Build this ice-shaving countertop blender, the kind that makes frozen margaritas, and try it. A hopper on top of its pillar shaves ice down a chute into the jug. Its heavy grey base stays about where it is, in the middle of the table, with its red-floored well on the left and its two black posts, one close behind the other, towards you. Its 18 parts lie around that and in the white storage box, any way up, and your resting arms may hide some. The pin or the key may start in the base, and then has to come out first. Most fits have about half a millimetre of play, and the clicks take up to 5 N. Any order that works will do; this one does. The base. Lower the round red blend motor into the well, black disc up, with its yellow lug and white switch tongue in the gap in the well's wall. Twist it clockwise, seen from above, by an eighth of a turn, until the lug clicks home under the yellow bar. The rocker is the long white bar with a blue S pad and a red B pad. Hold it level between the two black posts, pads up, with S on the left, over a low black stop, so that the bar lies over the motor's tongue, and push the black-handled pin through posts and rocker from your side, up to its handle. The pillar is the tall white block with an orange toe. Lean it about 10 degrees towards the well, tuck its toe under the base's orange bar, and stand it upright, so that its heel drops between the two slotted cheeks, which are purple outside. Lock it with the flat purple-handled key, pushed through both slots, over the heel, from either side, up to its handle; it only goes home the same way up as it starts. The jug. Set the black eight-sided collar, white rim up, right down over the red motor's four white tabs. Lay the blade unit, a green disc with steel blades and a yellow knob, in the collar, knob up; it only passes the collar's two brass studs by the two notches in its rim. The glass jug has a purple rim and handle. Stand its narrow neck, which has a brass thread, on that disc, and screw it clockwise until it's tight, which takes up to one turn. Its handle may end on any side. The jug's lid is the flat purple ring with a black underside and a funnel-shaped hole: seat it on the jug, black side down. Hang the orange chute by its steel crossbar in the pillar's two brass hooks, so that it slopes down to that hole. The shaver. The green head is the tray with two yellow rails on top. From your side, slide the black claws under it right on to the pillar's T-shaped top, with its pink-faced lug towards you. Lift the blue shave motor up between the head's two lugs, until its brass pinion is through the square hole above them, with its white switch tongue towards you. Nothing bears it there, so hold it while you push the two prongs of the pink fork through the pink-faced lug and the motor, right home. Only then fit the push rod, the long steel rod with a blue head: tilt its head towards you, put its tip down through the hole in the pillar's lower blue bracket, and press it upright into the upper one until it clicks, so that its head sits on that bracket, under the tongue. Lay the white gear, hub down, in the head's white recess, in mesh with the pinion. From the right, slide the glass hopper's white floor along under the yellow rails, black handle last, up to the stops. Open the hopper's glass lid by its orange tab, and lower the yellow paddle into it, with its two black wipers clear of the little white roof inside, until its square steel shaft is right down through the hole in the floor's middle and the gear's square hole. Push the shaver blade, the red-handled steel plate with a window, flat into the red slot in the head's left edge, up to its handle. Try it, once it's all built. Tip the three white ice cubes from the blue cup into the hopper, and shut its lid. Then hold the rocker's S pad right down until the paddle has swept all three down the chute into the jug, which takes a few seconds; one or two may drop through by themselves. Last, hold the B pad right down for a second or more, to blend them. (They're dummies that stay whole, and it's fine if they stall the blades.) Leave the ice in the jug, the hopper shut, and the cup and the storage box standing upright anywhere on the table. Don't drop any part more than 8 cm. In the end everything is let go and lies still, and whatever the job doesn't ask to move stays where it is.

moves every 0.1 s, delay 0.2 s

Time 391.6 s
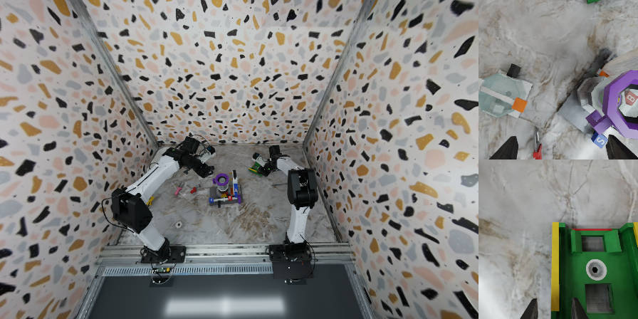C551 R537713401458584533561500579030 L458679381536587535572498430076

L474503533505495498495
L473504533505495498491
L473505533505495498492
L473506533505496498495
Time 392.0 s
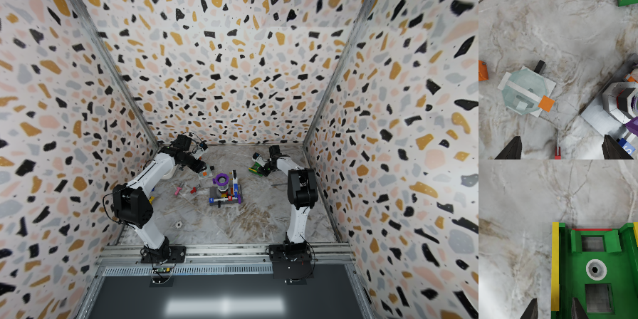C551 R537713401458584533561500579030 L448682391534585539577498437068

L474509534505496498492
L476511535505497499492
L478512534505497499495
L479515535505498499500
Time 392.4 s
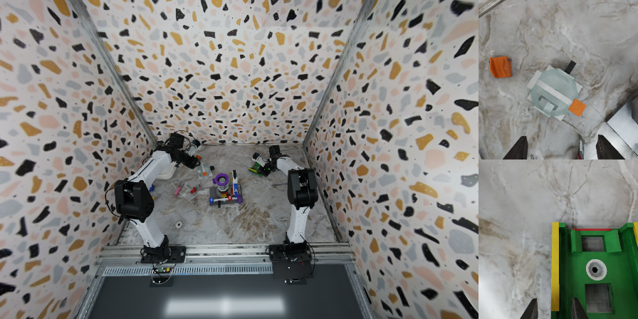C551 R537713401458584533561500579030 L438686400532584543582498443058

L480517535505498499500
L481518535505498499500
L482520534505499499500
L482521534505499499500
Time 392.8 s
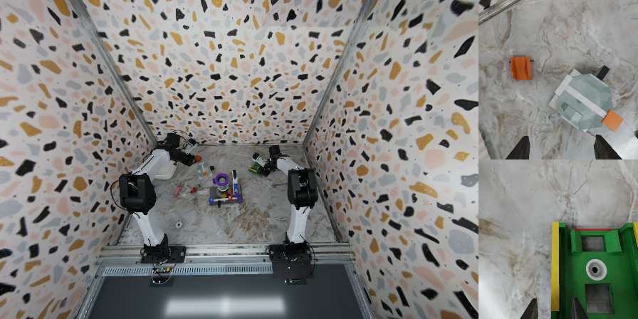C551 R537713401458584533561500579030 L430693409530584546585499448056

L482522533505499499500
L484526530504499499500
L486527526504500500500
L490523521504501500500
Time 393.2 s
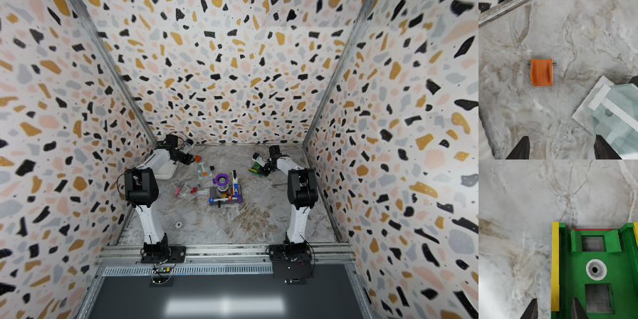C551 R537713401458584533561500579030 L423702418528583548587499451056

L497519519504501500500
L502515518504502500500
L506513517504502500500
L507512514504502500500
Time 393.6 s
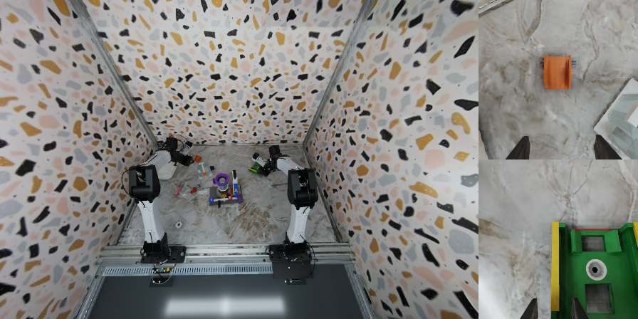C551 R537713401458584533561500579030 L420711423527583549588499452056

L506510512503502500500
L506508511503501500500
L507509510
L508508510
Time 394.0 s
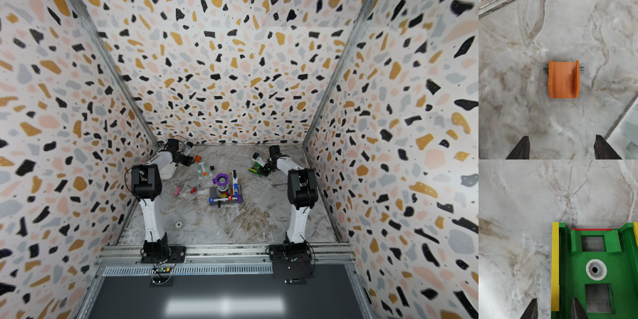C551 R537713401458584533561500579030 L420715426527582550588500452056

L509508510
L509507510
L509505509
L507503507
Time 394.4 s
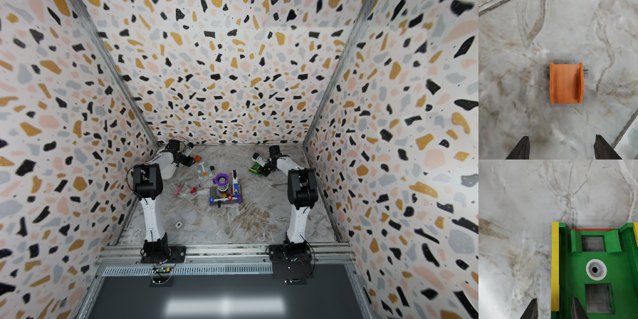C551 R537713401458584533561500579030 L420718427528582551588500452056

L506501505
L506501505
L506501505
L506501504
L506501504
L506502504
L506502504
L506502504
L506502504
L506502504
L505501503
L503501502
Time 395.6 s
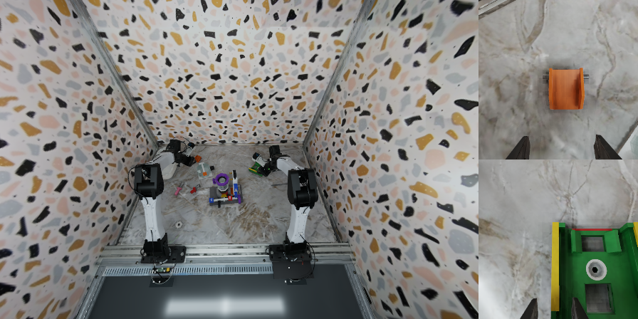C551 R537713401458584533561500579030 L421718428528581551587501452056

hold
hold
hold
L502506506501500499500
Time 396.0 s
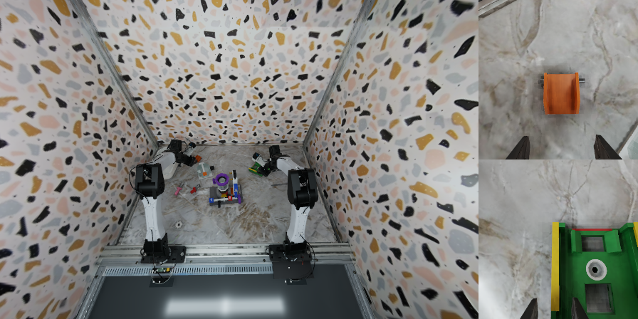C551 R537713401458584533561500579030 L422719429528581551587501451056

L505510510502500499500
L506512511503500499500
L507512509
L506508509
L505506508
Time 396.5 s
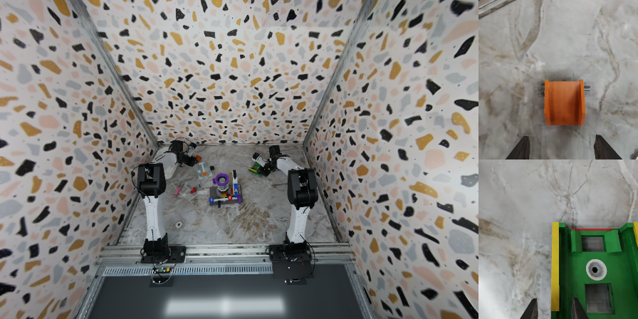C551 R537713401458584533561500579030 L423722431529580552587501451056

L503505508
L502502505
L502503505
L502505504
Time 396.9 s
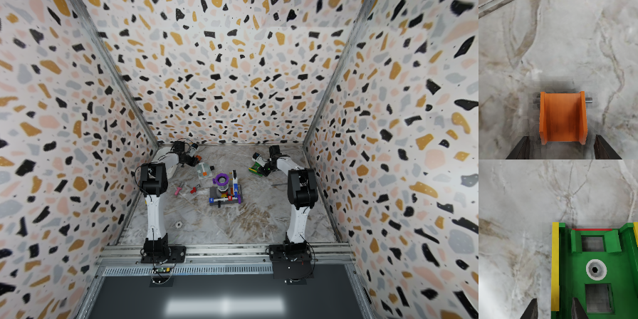C551 R537713401458584533561500579030 L425725434529579553587501451056

L503506504
L502505502
L501503501
hold
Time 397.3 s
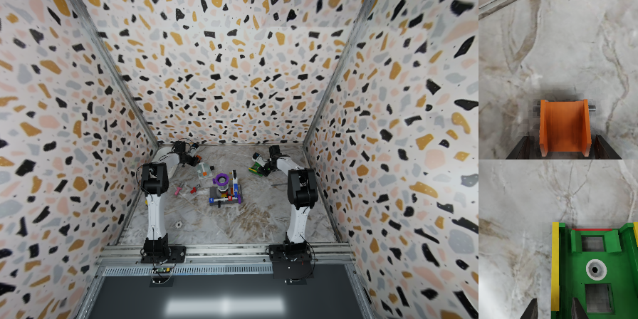C551 R537713401458584533561500579030 L425726435529579554587501451056

hold
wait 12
L502499502
L503497503
L503498502
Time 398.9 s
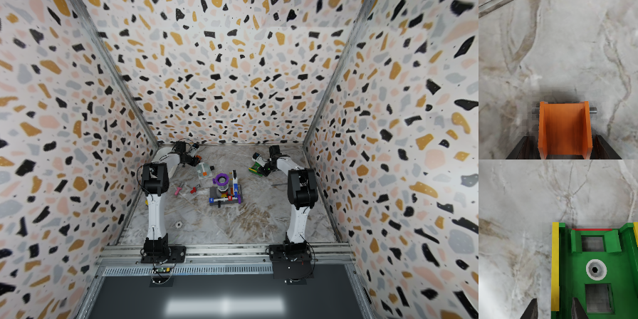C551 R537713401458584533561500579030 L426726435529579554587501451056

hold
L500502497
L499502497
L499502497
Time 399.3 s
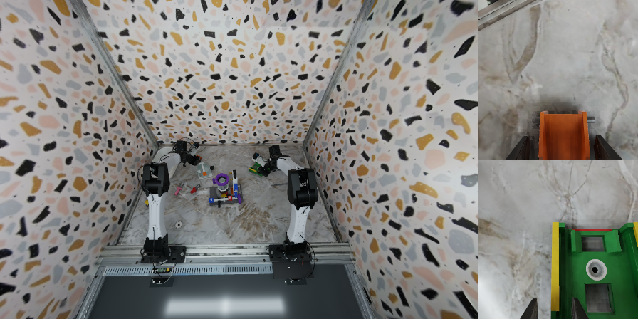C551 R537713401458584533561500579030 L427725437529578555587502451056

L499502497
L499502497
L499502497
L499502497
L499502497
L499502497
L499502498
L499502498
hold
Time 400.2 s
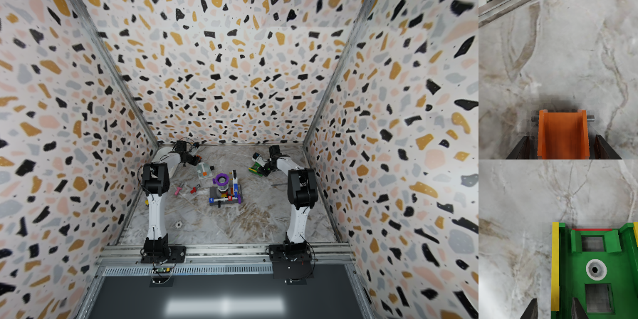C551 R537713401458584533561500579030 L427725436529579554587502451056

L499501499499500500460
L499501499499500500460
L499500500499500500464
L499501500500500500468
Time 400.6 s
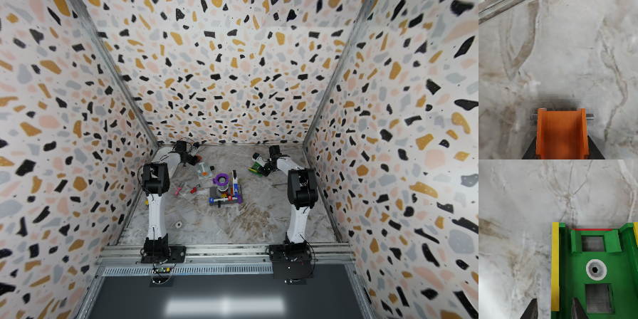C551 R537713401458584533561500579030 L427726436529579554587501451035

L499500500500500500468
L499500500500500500468
hold
hold
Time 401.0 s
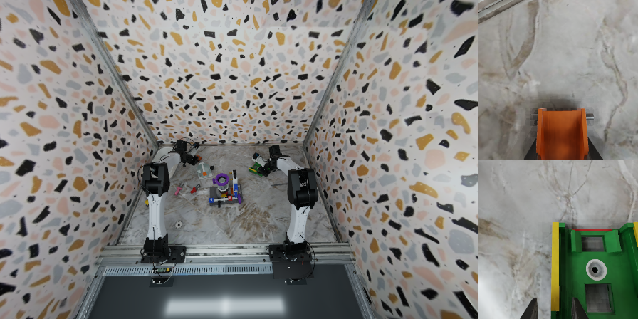C551 R537713401458584533561500579030 L427726436529579553587501451033

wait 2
L499491500
L499481500
L501467500
L502454500
L516448490501505500490
L529443481502509500490
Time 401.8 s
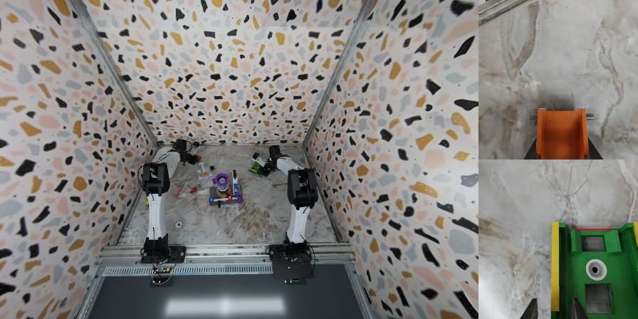C551 R537713401458584533561500579030 L427723436529580552587500451033

L542438470502513500490
L548436465503515500490
L547441458502516500490
L544448455501517500490
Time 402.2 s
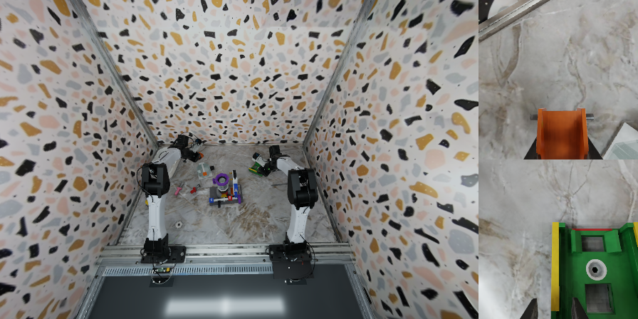C551 R537713401458584533561500579030 L435712431532581549584500445033

L537457455500516500490
L532461458500514499490
L527464460500513499490
L525465460501513499490
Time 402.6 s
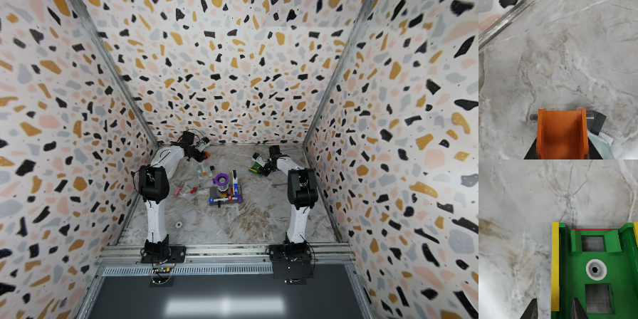C551 R537713401458584533561500579030 L448699420538582544575501434033

L526464459501513499490
L526464459502513499490
L527464459502514498490
L526465458501515498490
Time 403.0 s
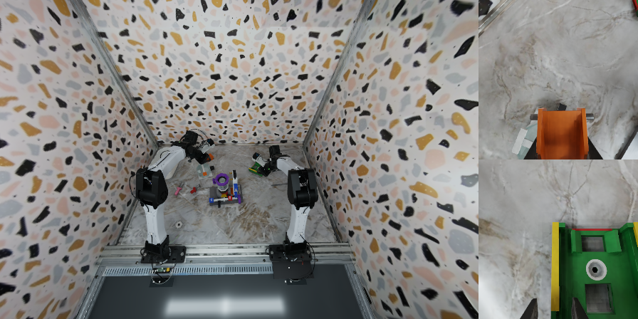C551 R537713401458584533561500579030 L456692410541583538567500426033

L525467458501516498490
L526467458501517498490
L527465458501518498490
L527464459502518498490
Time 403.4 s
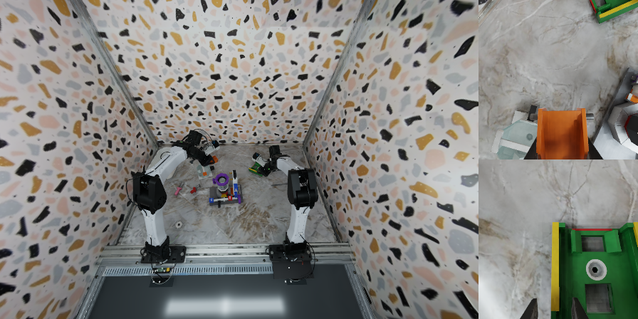C551 R537713401458584533561500579030 L464686400546583532557500418033

L527460460502519497490
L527458459503519497490
L525459459502519496490
L524460456502520496490
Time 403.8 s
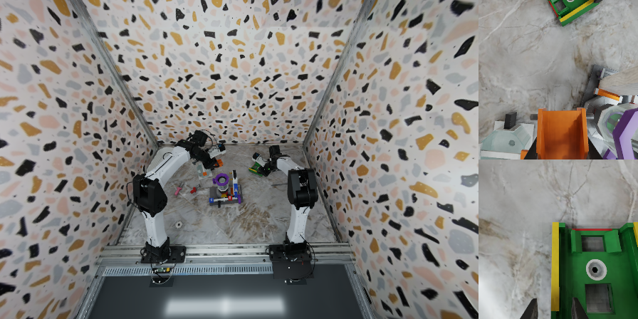C551 R537713401458584533561500579030 L473680390550584523543499410033

L521462456501519496490
L519464459501518496490
L512469467501514496490
L509481471501511497490
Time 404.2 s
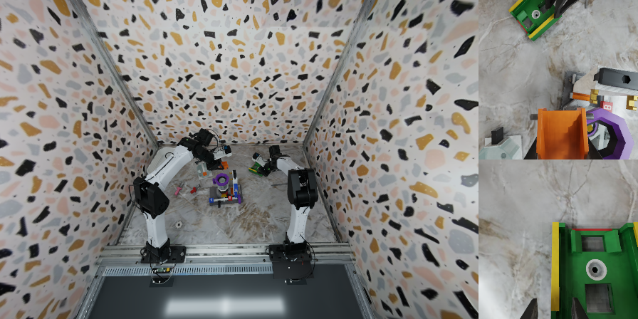C551 R537713401458584533561500579030 L481673381553583514527499404033

L506492475501510497490
L506496476501509497490
L505493480502508496490
L505490487503506495490
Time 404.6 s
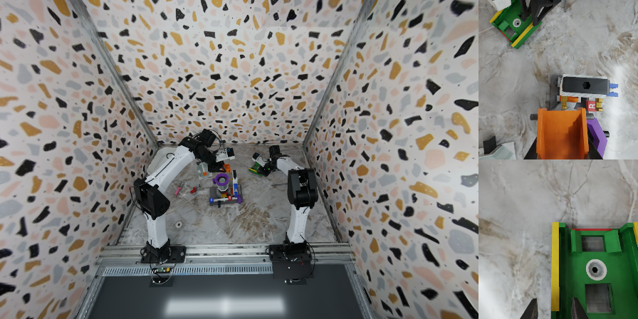C551 R537713401458584533561500579030 L484672375554584508518497402033

L504489490504504494490
L503491491504503495490
L503492491504503495490
L504492493504503495490
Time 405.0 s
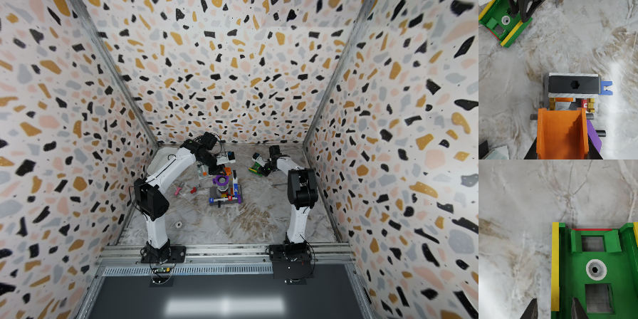C551 R537713401458584533561500579030 L485675373554584506516496401033

L503492494504503495490
L503489494504503495490
L502486493503503495490
L502484492503503495490
